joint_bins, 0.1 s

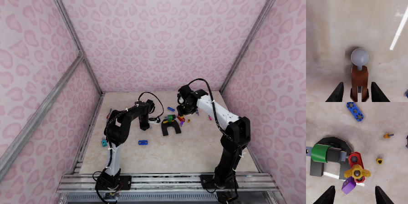R joints 26 106 99 -66 4 7, 377 -134 165, 27 6 -96, 30 -95 2, 56. L joints -26 120 89 -59 -4 55, 355 139 26, 1 7 -100, -99 -15 -2, 41. Camera -133 67 872, 66 0 -75, -1 -100 -1

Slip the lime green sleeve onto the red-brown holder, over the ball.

128 128 128 128 128 128 155 128 128 128 128 128 128 114
